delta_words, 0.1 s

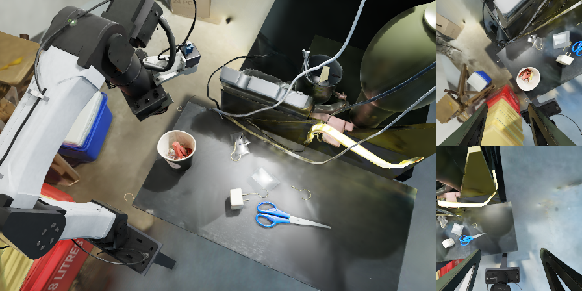R 388 505 70, 25 88 41, 86 -1 -51, 92. L -127 563 340, 14 96 23, 48 14 -87, 63. Camera 814, -1 92 39, 100 1 0

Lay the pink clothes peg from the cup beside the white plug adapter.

L right 6 down 18 near 8 tipnear 1 cw 13 tipleft 7 close 10
